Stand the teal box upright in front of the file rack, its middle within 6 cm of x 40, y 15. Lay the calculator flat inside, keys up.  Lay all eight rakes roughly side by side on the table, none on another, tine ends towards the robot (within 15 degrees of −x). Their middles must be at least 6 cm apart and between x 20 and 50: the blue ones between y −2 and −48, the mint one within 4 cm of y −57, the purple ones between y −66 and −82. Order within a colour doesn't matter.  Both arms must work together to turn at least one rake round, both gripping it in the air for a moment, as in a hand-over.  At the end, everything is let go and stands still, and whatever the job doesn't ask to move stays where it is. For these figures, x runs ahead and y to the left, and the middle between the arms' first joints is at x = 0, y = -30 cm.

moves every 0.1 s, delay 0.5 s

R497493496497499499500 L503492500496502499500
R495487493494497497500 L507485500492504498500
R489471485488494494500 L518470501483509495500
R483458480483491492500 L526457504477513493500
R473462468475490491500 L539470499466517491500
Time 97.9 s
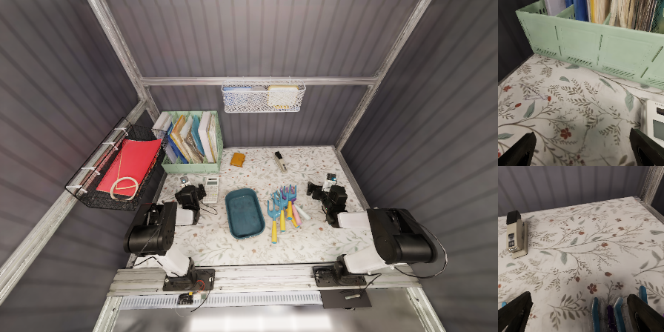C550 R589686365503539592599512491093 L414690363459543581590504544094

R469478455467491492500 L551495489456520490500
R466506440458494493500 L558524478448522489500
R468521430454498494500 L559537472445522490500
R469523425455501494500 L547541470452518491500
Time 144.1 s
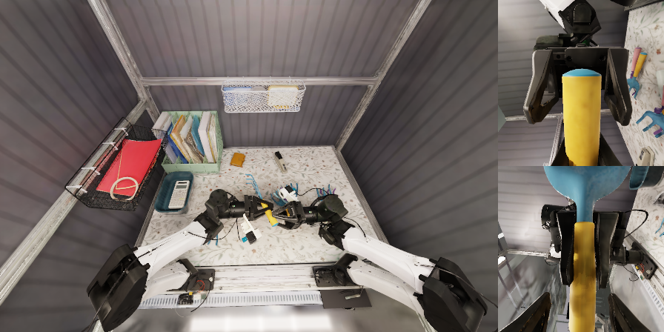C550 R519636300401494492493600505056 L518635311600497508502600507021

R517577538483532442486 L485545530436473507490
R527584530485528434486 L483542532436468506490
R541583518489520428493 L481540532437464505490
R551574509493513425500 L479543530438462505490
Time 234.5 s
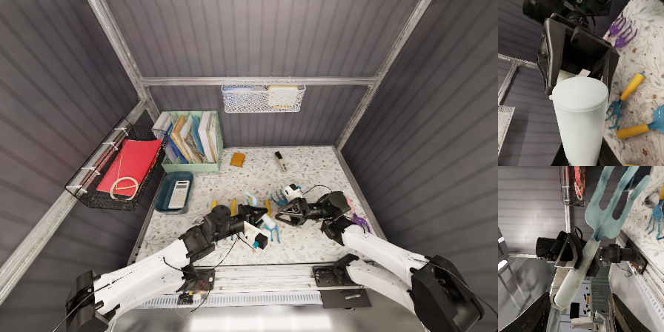C550 R522641307401497489497600497056 L514642309589521541513573433021

R497499514 L502488501420495463490
R499502509 L501486501420496465490
R499502507 L501486501421497467490
R500502505 L501486501427498470490
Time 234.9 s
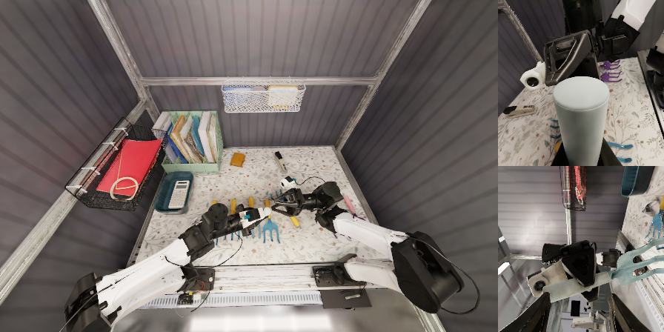C550 R520639314401496487496600498056 L514642309592518536535509407021

R500502505 L501486501434499473490
R500502504 L501487501448500478490
R500502504 L500487502459500482490
R500502504 L500487502474500487490
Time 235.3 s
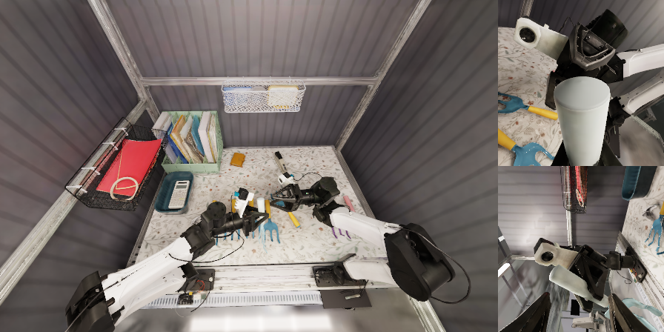C550 R519639317401496486496600498056 L514644309594515529531430435021

R500502504 L499488503485499490490
R500502504 L499489503494499493490
R500502504 L499491504498499495490
R500503503 L499491505501499496490
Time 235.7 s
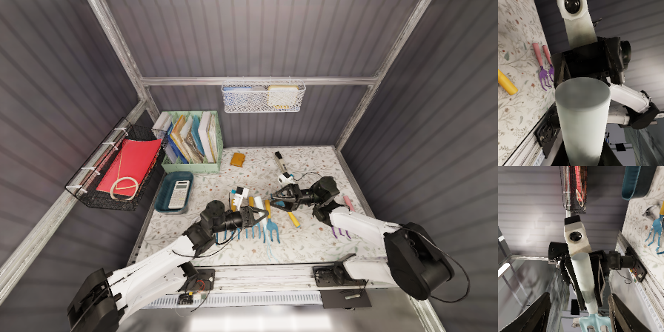C550 R519639317401496486496600498056 L515645308597511523513401492021

R500503501 L499491505502498497490
R500502500 L498492505503498497490
L498492505503498498490
L498492505503498498490
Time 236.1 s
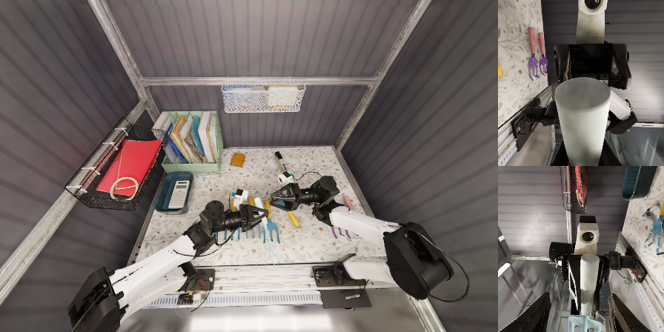C550 R519639318401496486497600498056 L515644307597509522509400503021

L498491505503498498490
L498491505503498498490
L498491505503498498490
L498491505504498498490
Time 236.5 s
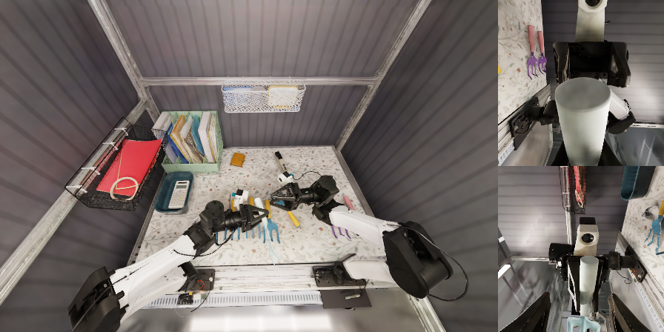C550 R519639318401497486497600497056 L515644307597509521508400504021

L498491505504498498490
L498491505503498498490
L499492505503498498490
R496501500500499498500 L499493503503499498490
R491502499500497496500 L500496502502499499490
R480505496500495493500 L499495502
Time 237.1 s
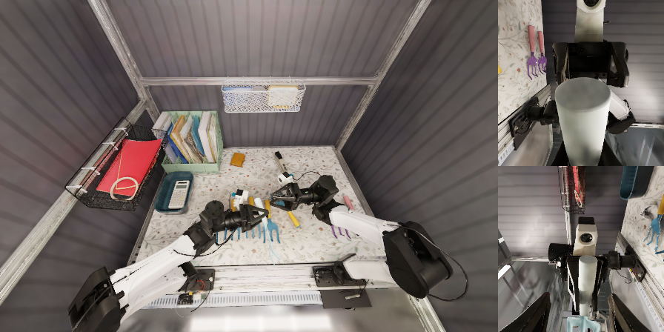C550 R519639318401497486498600496056 L515644307597509521508400504021

R471509493499494490500 L499495503
R464513489498495491500 L499495503
R463518491497498491500 L500495502
R470519494496501493500 L499495502
R477513498497502496500 L499495502
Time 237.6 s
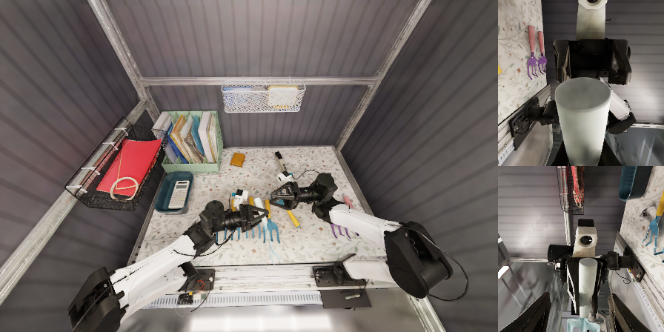C550 R517638319401499485500600498056 L515644307597509522508400504021

R487506501499503498500 L499495503
R492501502 L499495503
R494499501501502500460 L499495503
R495498500501501500460 L499495502
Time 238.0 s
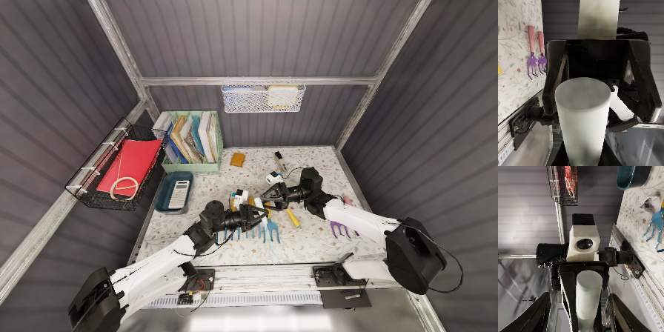C550 R506641315403507477507600497056 L515644307597509522508400504021

R495499499500500500470 L499495502
R495500498500500500483 L500493503502499498490
R495500498500500500484 L500494503502499498490
R495501499500500500484 L500494503502499498490
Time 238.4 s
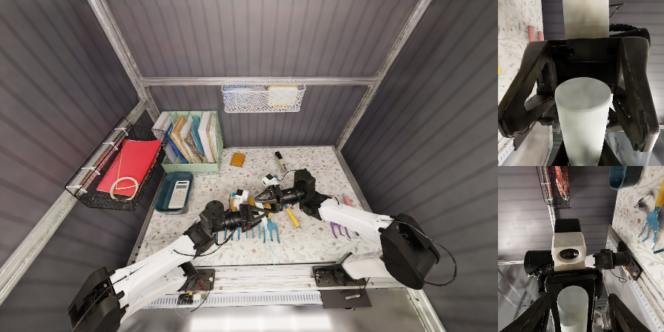C550 R504643315403508479509599496037 L515644307597509522508400504021

R495501499 L499493502503499498535
R495500498 L499493502503499498535
R502500500 L494493501502499498526
R509498501 L488494500
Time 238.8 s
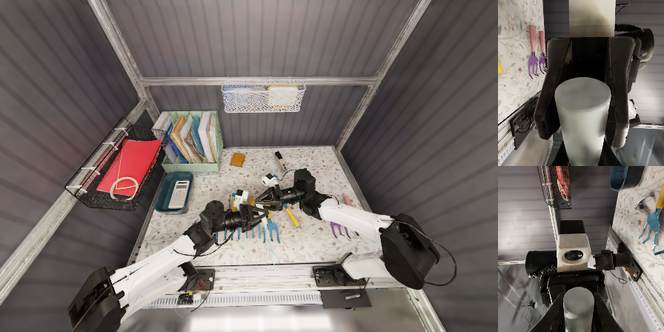C550 R504642315403508479509600496024 L515645307597510521509401505021

R525500508501503498490 L478494497
R539501513502505497490 L470498493
R549510524505514489490 L473503492
R551521530508520482490 L479506491498502502500
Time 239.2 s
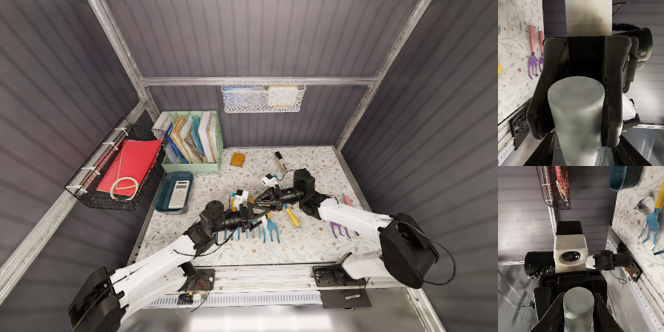C550 R504643316403508479509599496024 L515644307597509522508400504055

R553537536509525471490 L489510493498503503500
R557550542510528462490 L493511495497503503500
R565558538508524453490 L494509496498502503500
R572561533506520447490 L492507496499502502500
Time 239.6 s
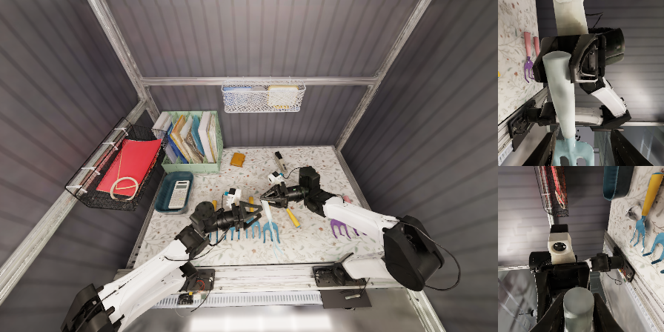C550 R514644322401512489513599496024 L506640307597504525504400501055

R580561524502512442490 L491505496507502503500
R586563515496506438490 L491505497513502505500
R591560503489497436490 L495505499529503508500
R594554494484490436490 L498505500542504511500
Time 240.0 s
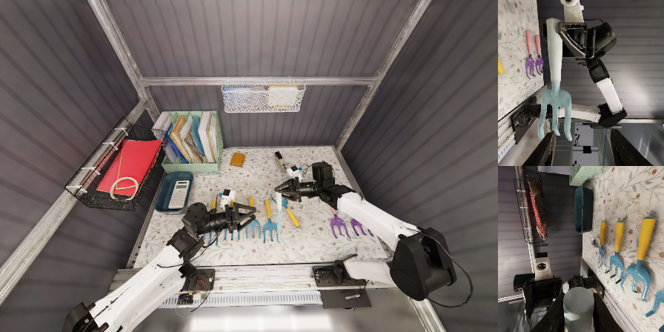C550 R530654337410540518541591498024 L503641306597506523505400503055

R584552487482487445490 L500503502555505513500
R573552481482486454490 L501502503562506514500
R549553480486489469490 L501500505567506514500
R530553484490493480490 L501496505571506514500
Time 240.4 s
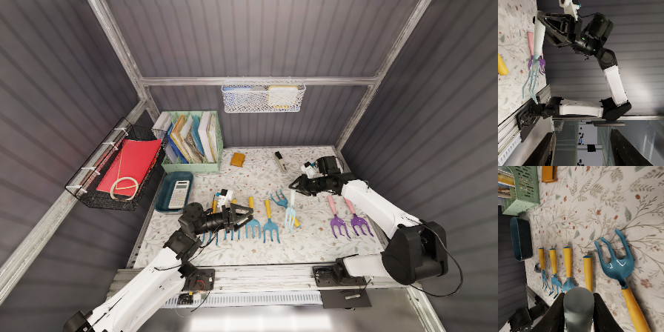C550 R555671348453584527586550493024 L500640306597506523509401487055

R516548487494496489490 L501491505574507513500
R510543491496498494490 L501487505575507512500
R506531496499499496490 L501488506575507511510
R504523497 L501490506575507511510
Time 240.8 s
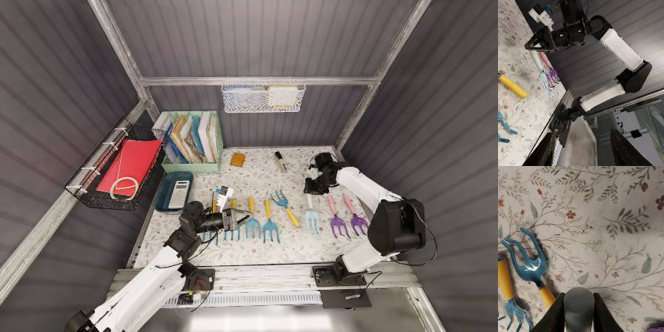C550 R573684347487598512599513499024 L500642307597508521518419445055

R504516496 L501490506575507510508
R504513494498501498490 L501488506576507510500
R503514492497501498490 L502488506576507509500
R504516490496501498490 L502488506576507509500
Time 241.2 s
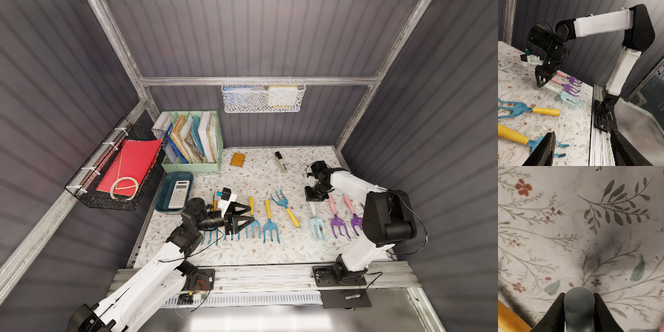C550 R576697345494600507600506503024 L501641309598507519520473406060

R504516490496501498517 L501490506574507509500
R504516490496501498517 L501490506573507508500
R503508490496501497514 L501491506568506507500
R503499490496501498500 L501492505562506507500
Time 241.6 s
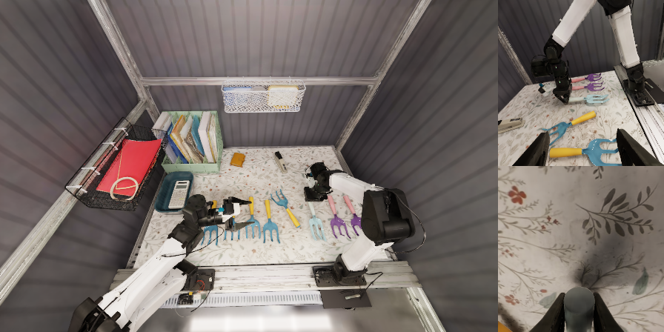C550 R576698346494599509600506503024 L501639310598506516512540409067

R503482490496501498500 L500493504550505505500
R503465491497501498500 L500493504540504504500
R496454487500498498500 L500495503526503503500
R490451479502496498500 L500495503517502502500
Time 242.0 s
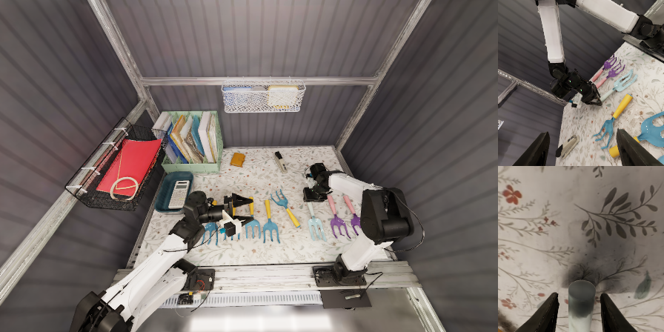C550 R576700346494599509600506503040 L502638310599505513502589454067

R476463461504489497500 L500495503510501501500
R462475448507483497500 L500497502505500500500
R454489437509479498500 L500498502
R455498434511478499500 L500498502
